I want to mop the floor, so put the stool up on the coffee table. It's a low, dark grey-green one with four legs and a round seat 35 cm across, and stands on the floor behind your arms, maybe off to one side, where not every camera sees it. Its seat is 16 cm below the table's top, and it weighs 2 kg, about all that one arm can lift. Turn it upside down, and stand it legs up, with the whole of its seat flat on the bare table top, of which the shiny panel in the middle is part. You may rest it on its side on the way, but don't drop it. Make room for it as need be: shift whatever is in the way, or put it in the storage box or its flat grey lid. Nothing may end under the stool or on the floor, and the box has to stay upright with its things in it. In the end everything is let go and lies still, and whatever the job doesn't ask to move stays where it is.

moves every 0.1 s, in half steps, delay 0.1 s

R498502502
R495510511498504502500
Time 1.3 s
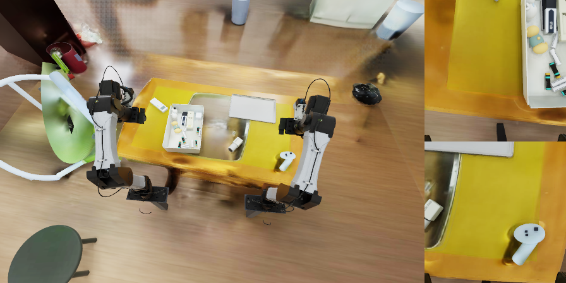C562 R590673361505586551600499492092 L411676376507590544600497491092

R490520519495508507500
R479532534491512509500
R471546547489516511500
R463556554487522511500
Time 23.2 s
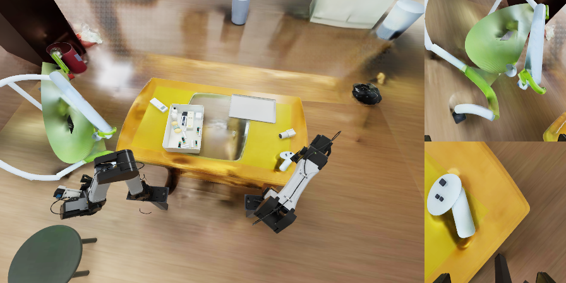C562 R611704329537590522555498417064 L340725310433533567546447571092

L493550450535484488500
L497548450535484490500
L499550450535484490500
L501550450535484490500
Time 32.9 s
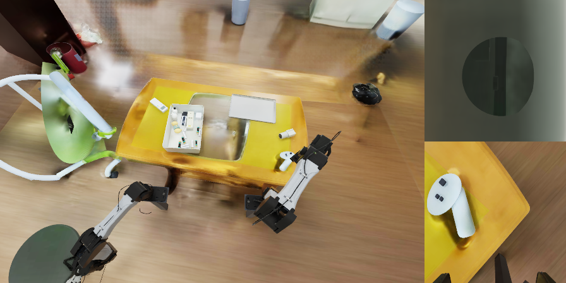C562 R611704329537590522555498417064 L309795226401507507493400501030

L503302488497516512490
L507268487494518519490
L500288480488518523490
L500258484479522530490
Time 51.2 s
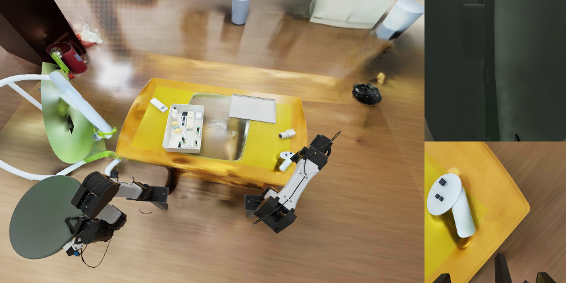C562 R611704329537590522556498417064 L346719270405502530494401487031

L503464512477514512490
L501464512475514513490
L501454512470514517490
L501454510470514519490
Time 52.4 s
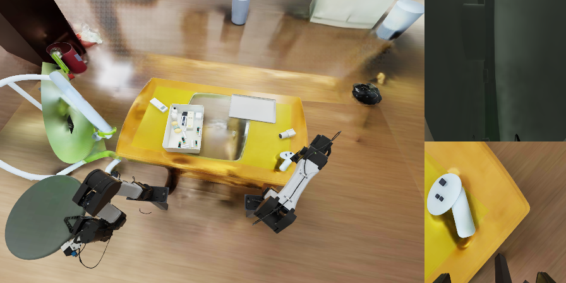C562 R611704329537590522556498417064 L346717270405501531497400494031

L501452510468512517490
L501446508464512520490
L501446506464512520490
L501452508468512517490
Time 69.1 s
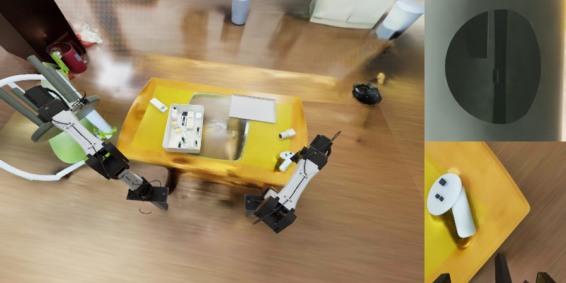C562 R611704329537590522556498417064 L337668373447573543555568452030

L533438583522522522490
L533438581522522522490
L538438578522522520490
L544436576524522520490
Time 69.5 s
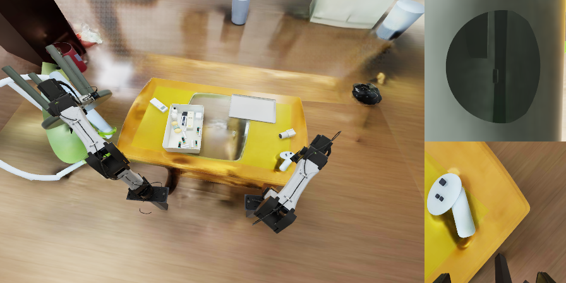C562 R611704329537590522556498417064 L345667385451570552546571447030

L544436576524522520490
L548436573526522519490
L552432571526522517490
L551430569526520517490
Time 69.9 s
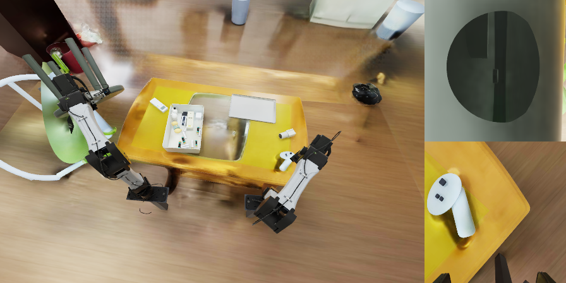C562 R611704329537590522556498417064 L355667395458568560538573443030

L557426566528520517490
L559424566530522517490
L557424564530520515490
L560426558530520515490
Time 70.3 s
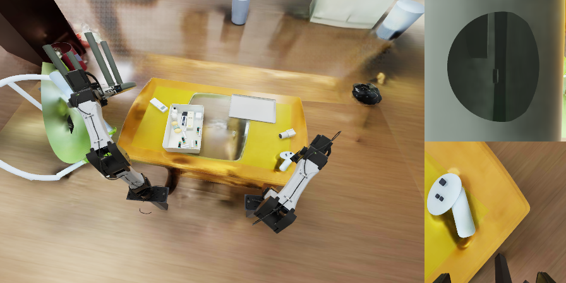C562 R611704329537590522556498417064 L367666404465566567529575441030

L562426556529520513490
L562426556531520513490
L566424552531520511490
L570422551531520511490
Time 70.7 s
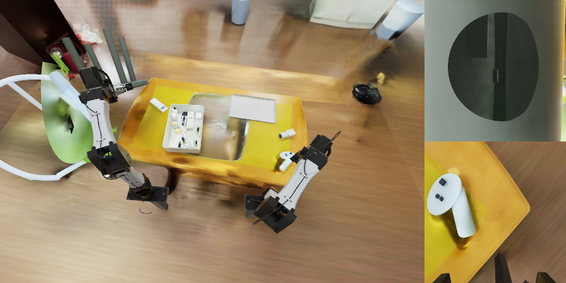C562 R611704329537590522556498417064 L379666411473564572521577439030

L571422547531520509490
L575422545533520509490
L575422545533520509490
L573422541533520507490
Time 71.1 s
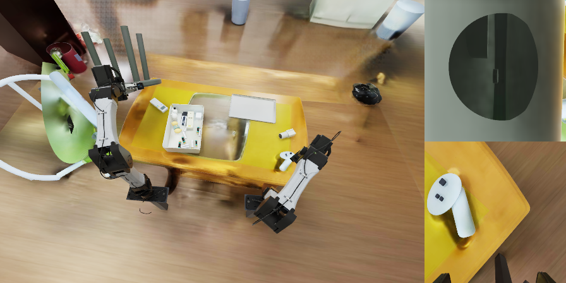C562 R611704329537590522556498417064 L393665417482562576512578439030

L574420537533520505490
L576422534533520505490
L576422534535518504490
L581422530534520502490
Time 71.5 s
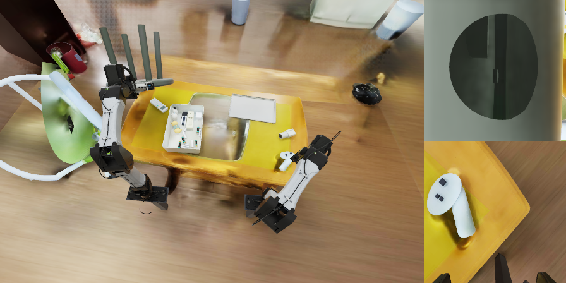C562 R611704329537590522556498417064 L407665420492561579505580440030

L583422526532520501490
L581420522532518501490
L580420520534518498490
L580420520534518498490
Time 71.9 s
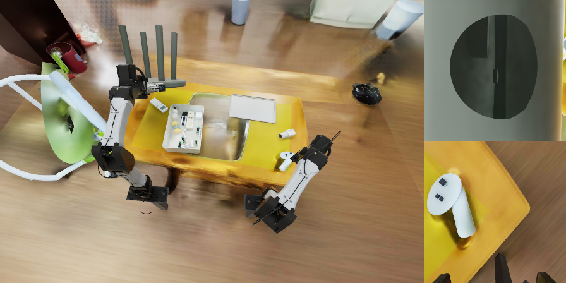C562 R611704329537590522556498417064 L422665421502559580497580441030

L580418518534518497490
L582420514534518497490
L584420511534518495490
L581422510534518495490
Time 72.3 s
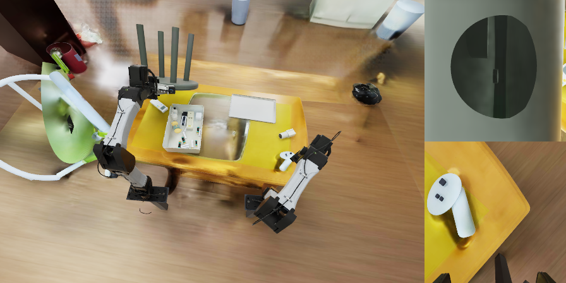C562 R611704329537590522556498417064 L436665421512558581490581443030

L583424505531518493490
L583424503531518493490
L581424502531518491490
L582424500531518491490
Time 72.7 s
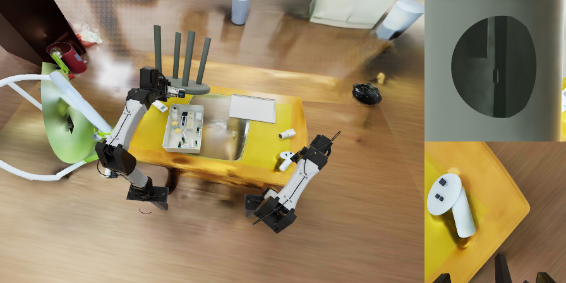C562 R611704329537590522556498417064 L450666419522557579483582445030

L584426497531518489490
L584426497531518489490
L584428493529518487490
L586428491529518487490
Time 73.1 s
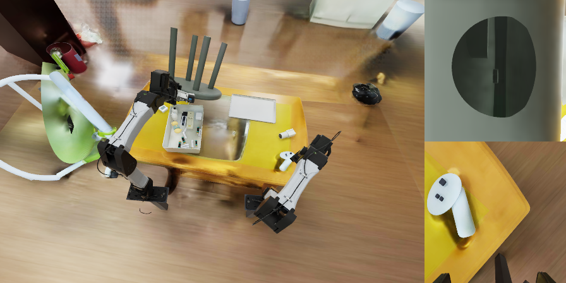C562 R611704329537590522556498417064 L464667415532556576477583449030

L584430491529518487490
L583432489529518485490
L585434487527518485490
L583436485527518485490
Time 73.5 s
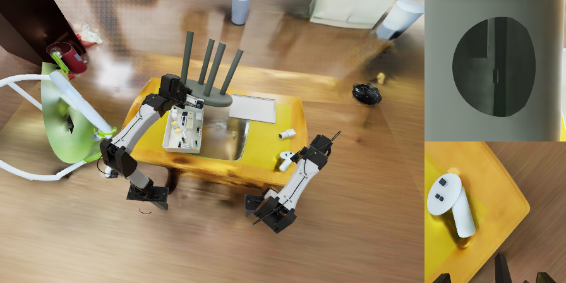C562 R611704329537590522556498417064 L477668409541556572471583453030

L583438483524518483490
L585442483524518483490
L585442483524516481490
L585448483524516481490
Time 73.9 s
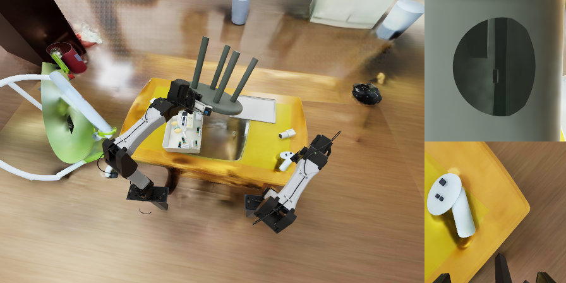C562 R611704329537590522556498417064 L490670402550555567466584457030

L587452481524516481490
L583456483522516482490
L581462482520516482490
L579466482520514480490
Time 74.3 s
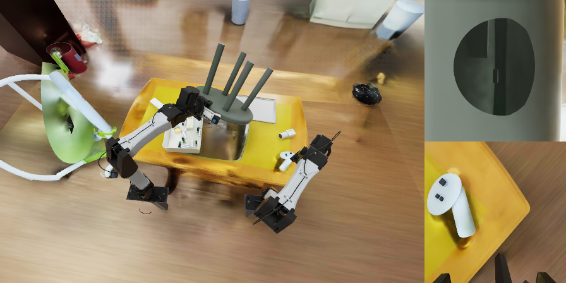C562 R611704329537590522556498417064 L502673395558553562462585462030

L577466482520514480490
L576468478520514480490
L578468476520514478490
L576466476520514478490
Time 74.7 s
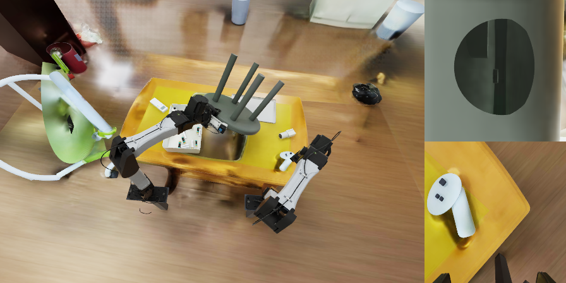C562 R611704329537590522556498417064 L512681387564553556459584466030

L576468474518514478490
L574470472518512478490
L572470474518512476490
L570476475516512476490
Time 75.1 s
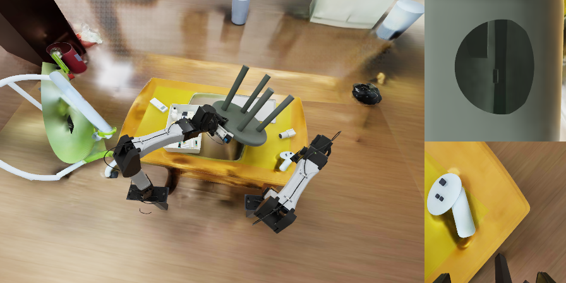C562 R611704329537590522556498417064 L521688379569553549456585470030

L566478475516512476490
L564480477516510476490
L555490484514508478490
L547500491512506481490
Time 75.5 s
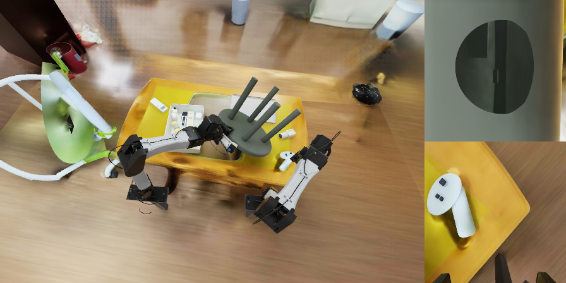C562 R611704329537590522556498417064 L529698371573553544454585474030

L538490500512502481490
L527494511510500481490
L522496518510496483490
L518500520510496483490
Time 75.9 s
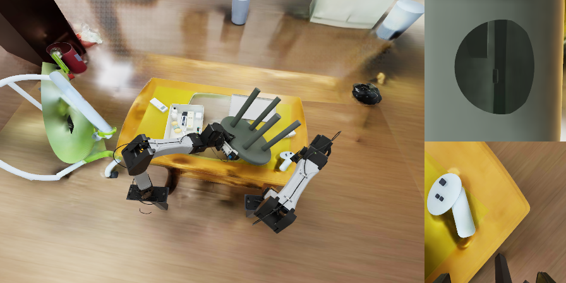C562 R611704329537590522556498417064 L531707368573555540452584475030

L514512519507496487490
L512514517505496491490
L508520515504496496490
L506526516502496496490
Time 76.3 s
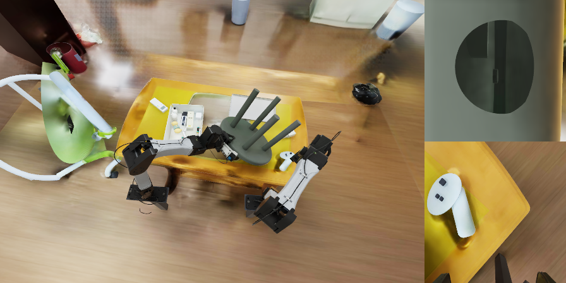C562 R611704329537590522556498417064 L531709368575551541454586476030

L503532514502496498490
L503536514
L503538514500496502490
L503538514
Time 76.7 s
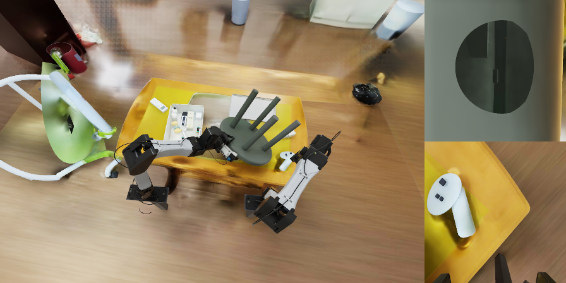C562 R611704329537590522556498417064 L530711368576550542456587477030

L503542512
L501548512498496504490
L499552512497496506490
L499552512497496506490
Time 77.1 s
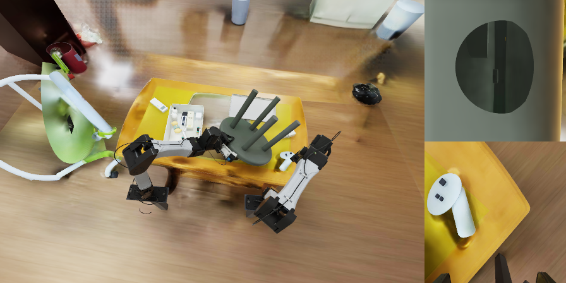C562 R611704329537590522556498417064 L530711367576549542456587477030

L501550512497496506490
L501550510497496506490
L501550510497496506490
L501550512497496506490
L501550512497496506490
L501550512497496506490
L501550510497496506490
L501550510497496506490
L499546508497496506490
L497544508497496508490
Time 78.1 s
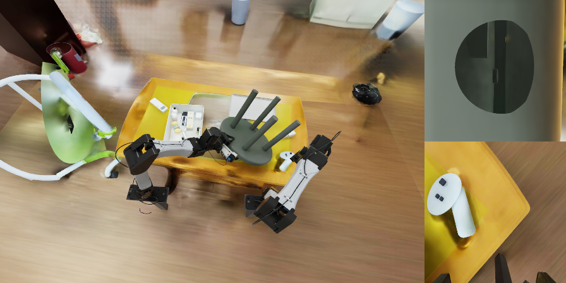C562 R611704329537590522556498417064 L531712368577549542457587478030

L497544506497496508490
L497544506497496508490
L497544508497496508490
L497544508497496508490
L497544508497496508490
L497544508497496508490
L497544508497496508490
L495542507497496508490
L494538503495496509490
